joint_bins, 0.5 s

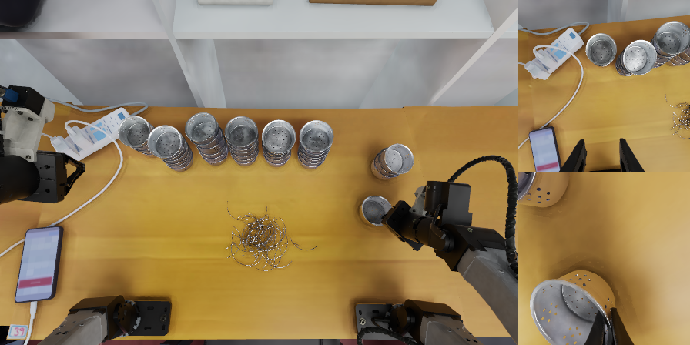R joints -6 68 28 -30 -8 35, 228 -310 30, 34 11 -93, -59 -75 -30, 8. L joints 5 69 88 -80 4 8, 253 321 297, 49 -2 -87, -7 -100 -2, 33. Camera 99 11 699, 35 0 -94, 1 -100 0

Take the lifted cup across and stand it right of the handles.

126 129 129 128 126 127 91 127 128 127 130 128 123 92
